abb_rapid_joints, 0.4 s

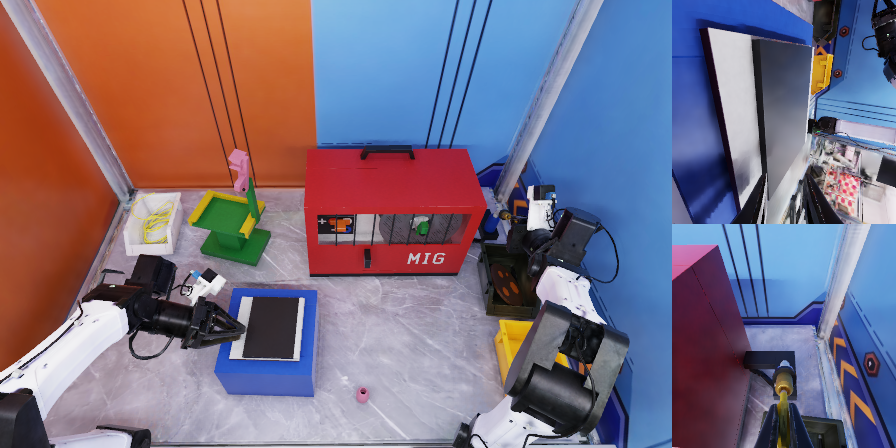R joints -30 93 61 7 -29 -13, 448 -469 212, 92 3 -38, 2 -100 -1, 9. L joints -7 73 45 -47 62 -16, 206 127 166, 0 -89 -46, -1 -46 89, 27. Camera -127 -58 873, 65 -1 -76, -1 -100 0
T_ROB_R: MoveAbsJ [-29.6,92.9,60.6,6.6,-28.7,-13.0], vmax, fine, tool0;
T_ROB_R: g_MoveTo 9.2;
T_ROB_L: MoveAbsJ [-7.1,73.1,45.2,-47.1,61.9,-15.9], vmax, fine, tool0;
T_ROB_L: g_MoveTo 27.0;

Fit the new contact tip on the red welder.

T_ROB_R: MoveAbsJ [-29.2,94.2,61.0,7.6,-28.0,-12.6], vmax, fine, tool0;
T_ROB_R: g_MoveTo 1.8;
T_ROB_L: g_MoveTo 28.0;
